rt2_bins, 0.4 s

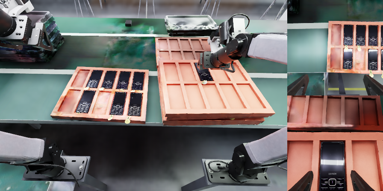R 404 -268 142, 61 3 -79, 3 -100 -1, 66. L 280 353 305, 47 0 -88, -1 -100 0, 92. Camera -98 8 544, 62 1 -78, 2 -100 0

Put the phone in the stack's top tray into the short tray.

0 128 128 117 128 128 128 68 128 128 128 128 128 128 0
